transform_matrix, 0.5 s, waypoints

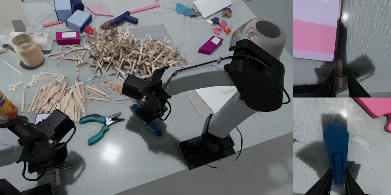R 152 -141 13, 0 0 -100, 35 -94 0, 27. L 90 193 18, -1 0 -100, -5 -100 0, 29. Camera -119 37 703, 46 -25 -85, -32 -94 11
right matrix: 0.936 0.351 0.000 0.152 0.351 -0.936 0.000 -0.141 0.000 0.000 -1.000 0.013; gripper: 0.027
left matrix: 0.999 -0.046 -0.010 0.090 -0.046 -0.999 0.003 0.193 -0.011 -0.002 -1.000 0.018; gripper: 0.029

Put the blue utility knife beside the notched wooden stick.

right matrix: 0.958 0.286 -0.010 0.151 0.286 -0.958 -0.014 -0.160 -0.013 0.010 -1.000 0.053; gripper: 0.010
left matrix: 0.990 -0.140 -0.006 0.094 -0.140 -0.990 0.010 0.188 -0.007 -0.009 -1.000 0.061; gripper: 0.037
